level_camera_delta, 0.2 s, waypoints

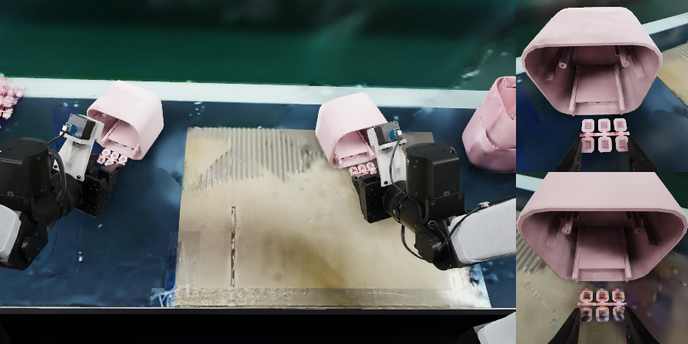R 221 705 441, -25 61 75, 95 -1 32, 43. L -217 703 450, 35 50 79, 91 1 -41, 43. Camera 733, 4 84 53, 100 -5 0

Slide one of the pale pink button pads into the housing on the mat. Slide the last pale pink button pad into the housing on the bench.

R498501503500500500495 L500507503497501501496
